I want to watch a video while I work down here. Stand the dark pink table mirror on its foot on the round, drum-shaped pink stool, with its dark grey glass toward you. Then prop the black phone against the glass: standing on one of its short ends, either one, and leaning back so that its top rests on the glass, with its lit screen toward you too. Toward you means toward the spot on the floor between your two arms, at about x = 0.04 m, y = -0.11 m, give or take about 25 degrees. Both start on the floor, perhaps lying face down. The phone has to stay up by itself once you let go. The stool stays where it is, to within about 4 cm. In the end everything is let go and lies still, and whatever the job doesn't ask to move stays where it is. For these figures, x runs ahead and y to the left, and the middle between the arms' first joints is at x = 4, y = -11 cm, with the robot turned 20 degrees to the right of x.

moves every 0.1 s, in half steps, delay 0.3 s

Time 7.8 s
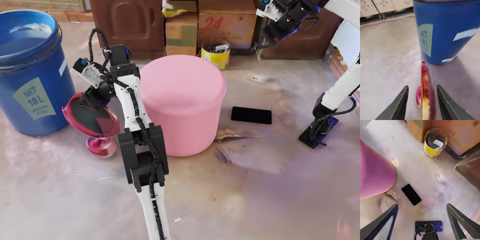C547 R579644479467587536573499568094 L424657417416552517525510596053

L500520514503506493500
L500520514503504495500
L500520510
L499518506
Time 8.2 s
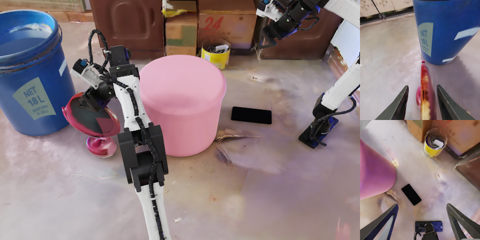C547 R579644479467587536573499568094 L424658418417553517526510596053

L499512504
L498506502
hold
hold
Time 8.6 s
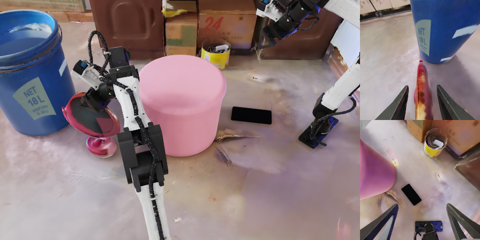C547 R579644479467587536573499568094 L423660419418554519527508596053

hold
L500500498498500500460
L500500498498500500460
L500500498498500500468
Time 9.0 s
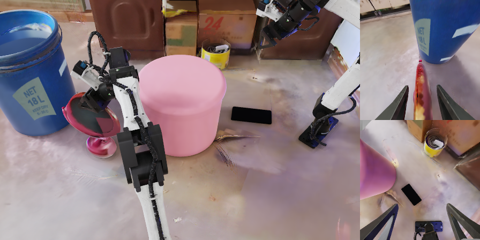C547 R579644479467587536573499568094 L423660419418554519527508596053

L500500498498500500486
L500502498498500500492
L500502498498500500492
L500500498498500500492
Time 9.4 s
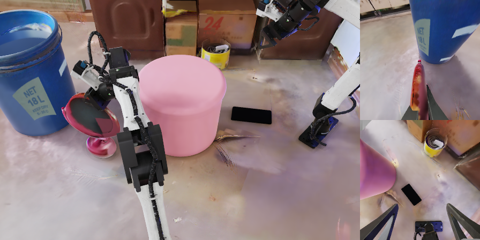C547 R579644479467587536573499568094 L423660419418554519528508596010

L502480490
L504458483
R499490492504494501464 L505430477504498501492
R497482482510490502464 L506400471513498504492
R496472474515484504482 L503374465522496509492
R501472482515488504500 L500378472526494510492
R506462483521488505500 L501352469536492513492
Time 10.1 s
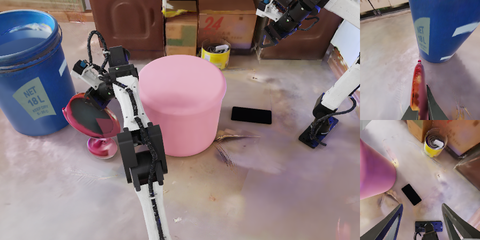C547 R578644478467587536572499569058 L424659418419556518529510595010

R509468491519492503500 L502358471537492515492
R506460483521488505500 L505340465543492516492
R509466493519492505500 L505348465541492516492
R508470499515496506500 L505350465541492514492
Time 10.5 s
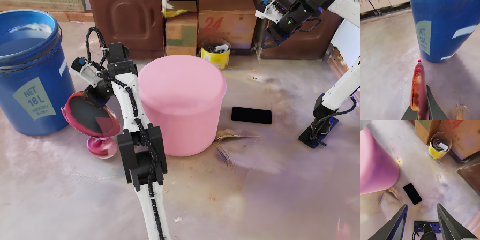C547 R577642474463585537566496575057 L424656418419556519528509595010

R511474506513500506500 L503356467539492514492
R507466495517494506500 L505336463545490518492
R505466495517494506500 L505340463545492518492
R506468497515496506500 L505344463543492516492
